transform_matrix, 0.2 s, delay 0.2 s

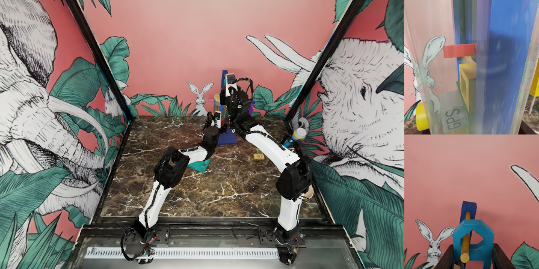R 549 -69 431, 99 7 11, 5 -99 15, 39. L 558 -39 205, 97 -24 6, -24 -97 0, 71. Camera -106 52 886, 62 0 -78, 0 -100 0
right matrix: -0.116 0.048 0.992 0.549 0.146 -0.987 0.065 -0.069 0.983 0.152 0.107 0.431; gripper: 0.039
left matrix: -0.057 -0.238 0.970 0.558 0.013 -0.971 -0.238 -0.039 0.998 -0.001 0.058 0.205; gripper: 0.071

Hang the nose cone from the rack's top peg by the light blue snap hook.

right matrix: -0.123 0.035 0.992 0.553 -0.048 -0.998 0.029 -0.061 0.991 -0.044 0.125 0.428; gripper: 0.000
left matrix: -0.057 -0.238 0.970 0.558 0.014 -0.971 -0.238 -0.039 0.998 0.000 0.058 0.205; gripper: 0.030
